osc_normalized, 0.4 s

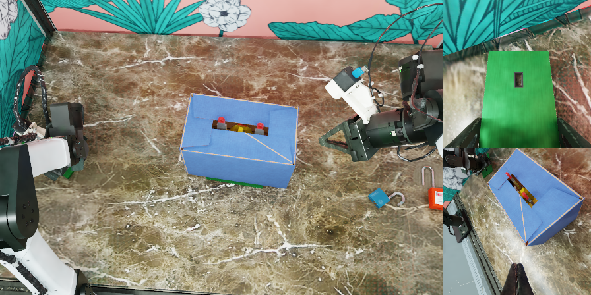R 304 -152 253, 12 72 -68, 65 -58 -50, 0. L 353 465 14, 26 62 -74, 92 -39 0, 82. Camera -3 3 873, 41 5 -91, 6 -100 -2

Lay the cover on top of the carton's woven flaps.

[0.001, -0.002, 0.001, 0.000, 0.000, 0.000, 1.00, 0.041, -0.254, 0.368, -0.037, -0.054, -0.381, -0.41]
